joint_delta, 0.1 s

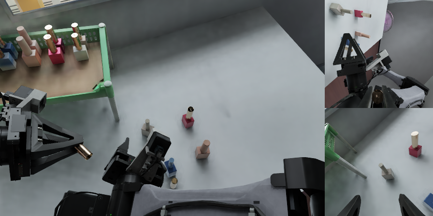R joints 78 116 77 -41 65 107, 224 37 103, 89 -13 -44, -32 -86 -40, 59. L joints -8 55 44 -42 64 -51, 188 136 237, 14 -92 -37, 25 -32 91, 14. Camera 24 13 627, 49 -5 -87, -6 -100 3

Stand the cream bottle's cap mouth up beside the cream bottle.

R548293307787383425501 L477486411712526164486
